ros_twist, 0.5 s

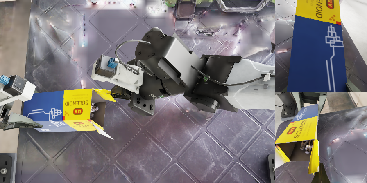R 156 52 99, -2 77 -63, 98 -10 -15, 0. L 124 218 56, -24 -85 -47, -96 13 25, 56. Camera 1 -3 710, 25 1 -97, -1 -100 -1

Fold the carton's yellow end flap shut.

right_twist: {linear: {x: -0.030, y: 0.012, z: 0.010}, angular: {x: 0.00, y: 0.01, z: 0.00}}
right_gripper: {position: 0.000}
left_twist: {linear: {x: 0.000, y: 0.000, z: 0.000}, angular: {x: 0.00, y: 0.00, z: 0.00}}
left_gripper: {position: 0.052}
